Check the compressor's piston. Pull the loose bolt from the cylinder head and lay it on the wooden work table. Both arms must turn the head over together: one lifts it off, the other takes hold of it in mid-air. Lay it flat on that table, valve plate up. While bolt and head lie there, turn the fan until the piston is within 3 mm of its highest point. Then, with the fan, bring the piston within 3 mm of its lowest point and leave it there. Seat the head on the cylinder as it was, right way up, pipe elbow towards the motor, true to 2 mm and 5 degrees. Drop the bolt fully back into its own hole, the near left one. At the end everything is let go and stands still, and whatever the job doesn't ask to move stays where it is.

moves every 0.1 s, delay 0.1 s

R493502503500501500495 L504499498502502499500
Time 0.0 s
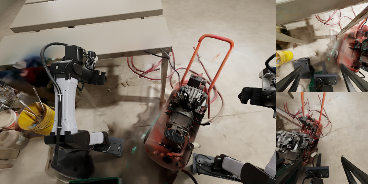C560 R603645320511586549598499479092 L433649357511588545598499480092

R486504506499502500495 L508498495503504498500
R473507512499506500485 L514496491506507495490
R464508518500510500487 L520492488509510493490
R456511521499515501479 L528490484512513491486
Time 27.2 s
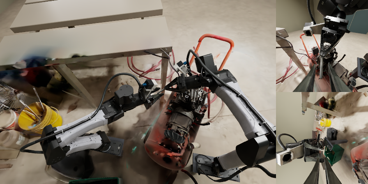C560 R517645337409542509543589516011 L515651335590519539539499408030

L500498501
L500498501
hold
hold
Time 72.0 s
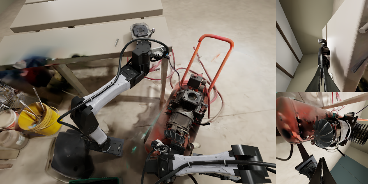C560 R528695279526577559528436571000 L497623395508507599496600493004

R480465517510468498500 L508451430494506483497
R479462518514465495500 L510450431491507479497
R483461519517465492500 L508447431489507475497
R488459518520466488534 L508459432483509473497
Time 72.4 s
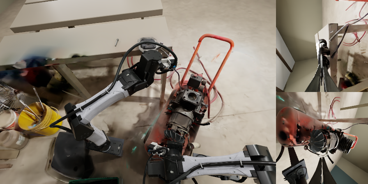C560 R521686282504570571503429570000 L505624371518530594494595471004

R492457518523468485534 L511473436478511473497
R496454517525471483540 L514487441472514473497
R498452516527473481524 L518492445470515473497
R503449515529477480520 L517492449469514474497
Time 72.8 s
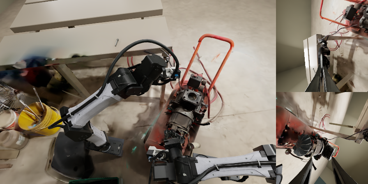C560 R518675287487555583476417551055 L509628352534555576502581441004

R507448514531480478510 L516494449469516476497
R510449513530485478500 L517496449468517477497
R513451511529488478500 L516497447467518478497
R513458511526492480500 L512498446467519479497
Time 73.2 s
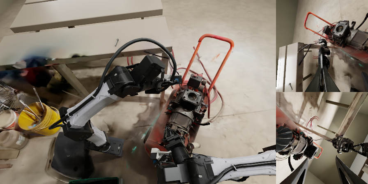C560 R519662290477535591456413522064 L515635337553572545503552415004

R515465511523495481500 L509501445466520480497
R513475512518498483500 L507499446469519481497
R512483514514500484500 L508492448473519481497
R510490515509501486500 L505484455479516483497
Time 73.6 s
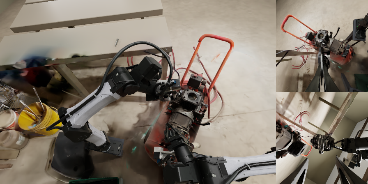C560 R520654292473521594449414505064 L518644327563576516496523403004

R509495516506501487500 L502479461484514484497
R508498512504501491500 L500475471491510486497
R507499507503500492500 L498472478496508488497
R505500504501500494500 L496472482499507489497
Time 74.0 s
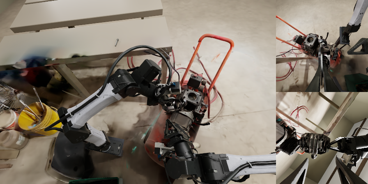C560 R521653296475518595442419500064 L520647320568573497490506401004

R505498503501501497500 L496472485500506489497
R505498503 L495472485500505490497
R504498503 L496472485501505490497
R504498503 L496475486501505491497
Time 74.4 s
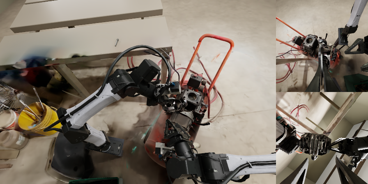C560 R522653296476518595440420500064 L520645319570572496489506401004

R503498502 L499483490500504494497
R502499501 L501493495500503497497
L503498499
L502500501
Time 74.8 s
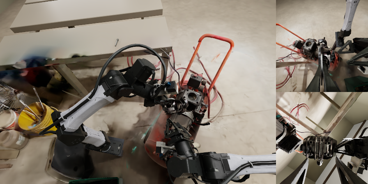C560 R522652297476518596440420500064 L519640316574567494486506401004

L502500501
L502500501
L501500502
L501500502
R501501506499500501500
R502502512499499502500
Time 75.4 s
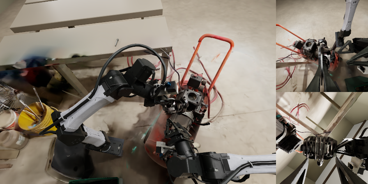C560 R523652298477517596441419500064 L519639316574566494485507401004

R502504517498498501493
R501507519498496498493
R498508517498495496493
R496508515498494496500
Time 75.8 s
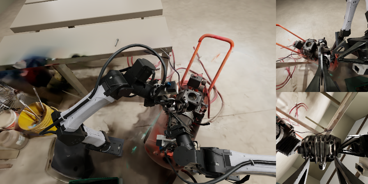C560 R525652304478517596446416502057 L519640316574567494485507401004

R495506510498494496500
R495504507498495497500
R494502506499495498500
R495501506499496499500
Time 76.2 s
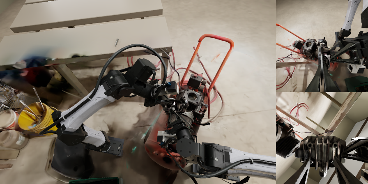C560 R525654308477518595444417502055 L519640316574567494485507401004

R495502503499496498500
R496502500499497499500
R496502499 L500499498
R496501499 L500499498
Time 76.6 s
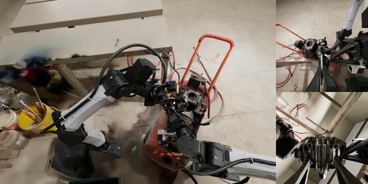C560 R525654309476519595443418502055 L519640316574567495486508401004

R496501499 L500499498
R496501499 L500499498
R497501500
R498501500
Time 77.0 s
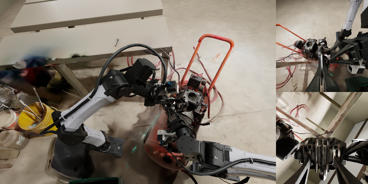C560 R525654309475519595443418502055 L519639316574567495486508401004

hold
hold
hold
hold
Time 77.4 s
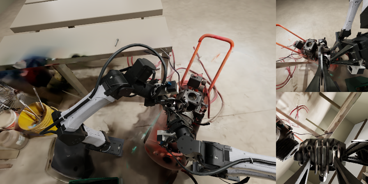C560 R524654309474520594443418501055 L519639316574567494486507401004

R500500500500500499460
R500500500500500500460
R500500500500500500461
R500500500500500500460
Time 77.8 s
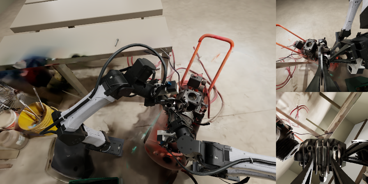C560 R524654309474520594443418501040 L519639316574566494486507401004

R500500500500500500460
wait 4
L500501500500500500525
L500501500500500500525
R500497500 L498505500499499502516
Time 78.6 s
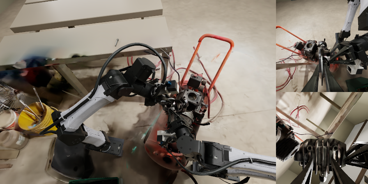C560 R524656309473521594441419502040 L520637316577564493485508402020

R503486501502502504490 L497514503499498506500
R505484501503503505490 L498516504499498506500
R505484501503503505490 L498515505499498506500
R505485501502503504490 L495510505500498505500
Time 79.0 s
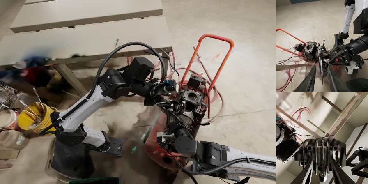C560 R523658309472523593440420502040 L520635315577563493484508402028

R504487501502503503490 L492505505500498504500
R501489501501502503490 L488497507500497503500
R500492500 L484490510501497501500
R501495502500503505490 L483484517502494499500
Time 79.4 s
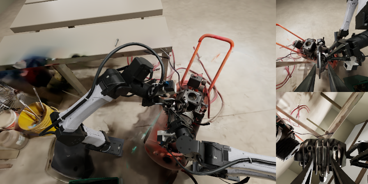C560 R524655309474520595442419502040 L516637315574567493486505401028

R504498504498507509490 L483483521502492498500
R508498509497514517490 L484486529502487497500
R511498513495521524490 L485488536503483497500
R514500516494526530490 L483491545503478497500
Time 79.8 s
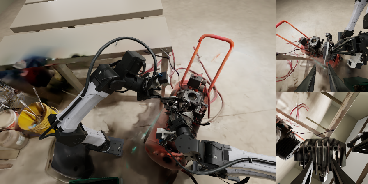C560 R526653311480520596449414507040 L511634323574567501496506400028

R516500517495530535490 L481491552503474497500
R517497518496532539490 L477493554502471497500
R518496518498533543490 L474495554501470497500
R517495518500534545490 L470496553500469497500
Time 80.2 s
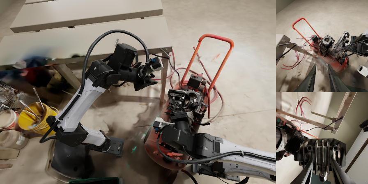C560 R531653316506528596479407529040 L505631343574563526525510404028

R517496517501535545490 L467499552500469497500
R514499518502536544490 L464500550500469496500
R512502518503535544490 L461501548499469496500
R511505517502535542490 L458499546499468495500
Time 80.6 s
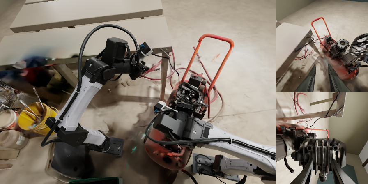C560 R535651321527539588525409532040 L496629360565558549554510416028

R513507516501534540490 L456498544500469495500
R512509516500534537490 L453498541501469494500
R511512516499534535490 L451498539501469494500
R510516515497533533490 L449497535501469493500
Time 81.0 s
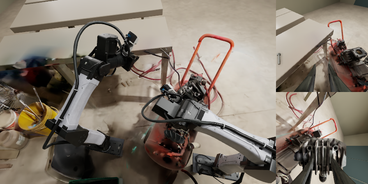C560 R539649327537554576567428518040 L483626374551553568577508436028

R510518515496533532490 L448497534502470493500
R509520513494532531490 L449498531501472493500
R508521513493532531490 L451499529501473494500
R507523512492531530490 L461502529499478495500
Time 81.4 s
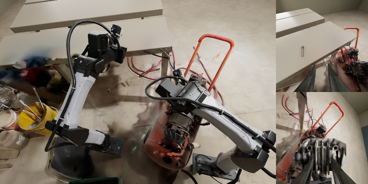C560 R542651334538570561590458493040 L467624385533548581592503461028

R507524511491531530490 L470505530497483497500
R506526509491528528490 L481507533495489499500
R505526508491526526490 L487505533494492500500
R504527505491520521490 L491503531494495500500
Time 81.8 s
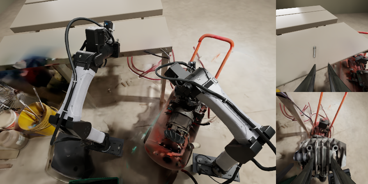C560 R546654339531582548593482469040 L461626394524551583596500472028

R503526505492516517490 L493503531495496501500
R503528501493510511490 L494503528495497501500
R505531498493506506490 L495504526495498501500
R507532494492503502490 L496503522497499500500
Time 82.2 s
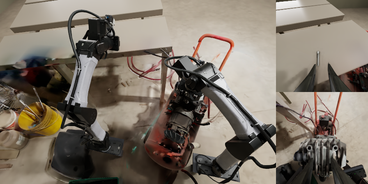C560 R547658344523587543589498455040 L459628404519559579597500476028

R510526491493501501490 L497502519498500500500
R508516490495501501490 L498501511
R506510489495500500490 L498499506
R504508489496500500490 L498500503
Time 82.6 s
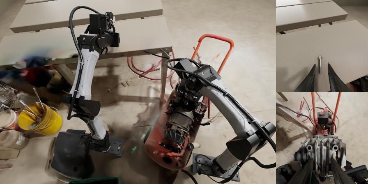C560 R549663345523588540588498453040 L459629408519560578597500476028

R503508489495500500490 L498499503
R503508489495499500490 L498501503
R503508489496499500490 L498500503
R503508490496500500490 L498502503
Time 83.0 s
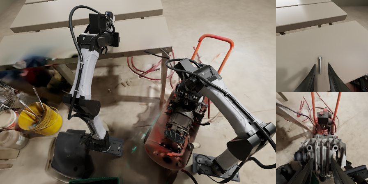C560 R549663344523589540588498453040 L458628408519560578597500476028

R502505494 L499502502
R501503497
R501502498
R501501499
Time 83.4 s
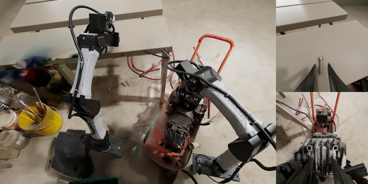C560 R550665342523590538588497453040 L458629409519560578597500476028

hold
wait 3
R502502501 L498508500500499500500
R504504501501500501490 L497515500
R504504501 L497516498
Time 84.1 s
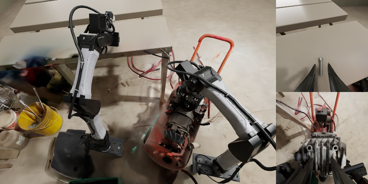C560 R550665342523590537588496453040 L458630410519560578597500476028

R504504502 L497510494
R503505503502499501490 L497500493
R504506503502499502490 L497498492
R505507502502499502490 L497500492
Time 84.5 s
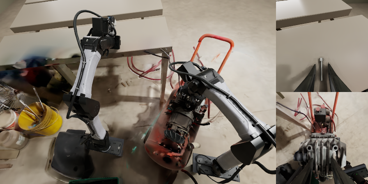C560 R553667342523590538588498452040 L458636410519561577597500476028

R503504502 L498500493
R502503502 L498501494
R502504503502499501490 L498501494
R502504503 L498500493
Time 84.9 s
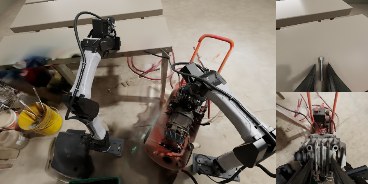C560 R554669342522590539587500451040 L458637410519561577597500477028

R501502502 L498502493
R499500502 L498505494
R498499503 L498505494
R497500503 L498505494
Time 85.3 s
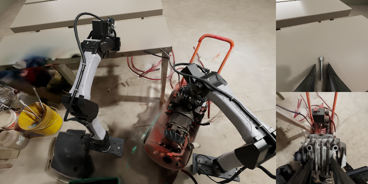C560 R555670342522589539587500451040 L458637410519560578597500476028

R497500503 L498504494
R498500502 L498504494
L498504495
L499504497
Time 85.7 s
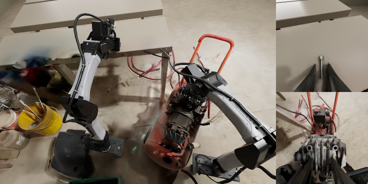C560 R555669342521589540588501452040 L458637409519559578597500476028

L499504499
L499504500
L499504500
L499504500
L499503500
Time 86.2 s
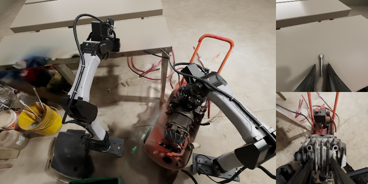C560 R555669343521589540588501452040 L457637409519559578597500476028

L500503500
L500503501
L500503501
L500503501
L500503501
L500503501
L500503500
L500503500
L500503501
L500502500
L500502500
L500502501
L500502501
L500502501
L500502501
hold
hold
R501500501
hold
L500502501
hold
hold
hold
hold
hold
hold
hold
hold
hold
R501499500
R500499500
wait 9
R500499500501500499515 L500502501499499500495
R500499500501500499515 L500502501499499500495
R501500500500500499514 L501501501500499500490
